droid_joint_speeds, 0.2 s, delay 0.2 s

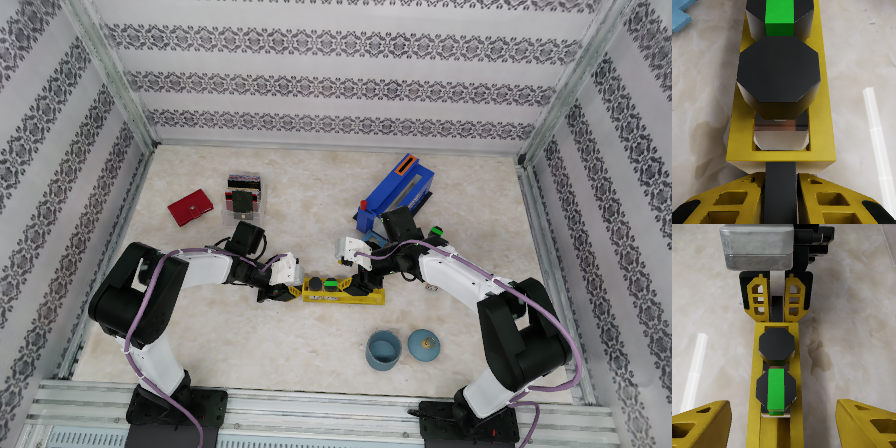R joints 27 95 56 -20 -44 -51, 277 -31 117, 1 79 -62, 100 1 4, 50. L joints -21 103 45 -9 46 60, 272 78 30, 1 -76 -65, -100 -1 -1, 12. Camera -121 -27 954, 53 2 -85, 5 -100 1

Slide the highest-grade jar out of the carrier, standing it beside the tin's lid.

[0.06, 0.09, 0.01, 0.12, 0.03, 0.04, 0.46, 0.00, 0.00, 0.00, 0.00, 0.00, 0.00, 1.00]
